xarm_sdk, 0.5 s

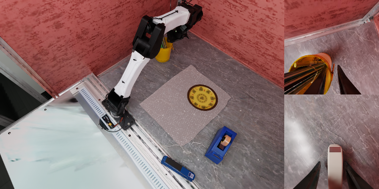R 446 -384 25, 18 47 -87, 92 -40 -3, 57. L 488 422 113, 12 49 -87, 97 -26 -1, 28. Camera -99 -10 738, 31 37 -87, 75 -66 -2
right.set_servo_cartesian([445.8, -384.3, 25.0, -177.9, -30.0, 65.3])
right.set_gripper_position(515)
left.set_servo_cartesian([488.0, 421.5, 113.3, -179.0, -29.9, 74.5])
left.set_gripper_position(249)

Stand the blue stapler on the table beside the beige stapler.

right.set_servo_cartesian([403.6, -361.4, 113.5, -179.8, -28.2, 70.2])
right.set_gripper_position(563)
left.set_servo_cartesian([422.1, 376.2, 191.7, -189.7, -34.8, 71.2])
left.set_gripper_position(611)
